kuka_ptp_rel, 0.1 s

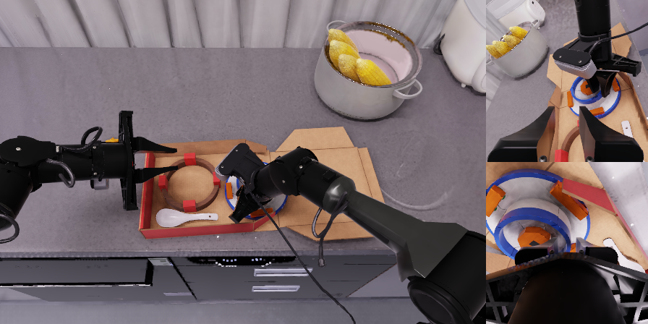R joints 39 101 -71 10 42 -20, 312 -21 52, 26 31 -91, -79 62 -1, 23. L joints 1 83 -61 -67 67 -51, 310 119 204, 29 -85 -44, -88 -4 -48, 24. Camera -8 -2 711, 52 -2 -85, -3 -100 0

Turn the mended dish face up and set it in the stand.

R: GRIP(22.6)
L: PTP_REL {A1 0.11, A2 0.03, A3 0.04, A4 -0.08, A5 0.04, A6 0.11}
L: GRIP(23.4)
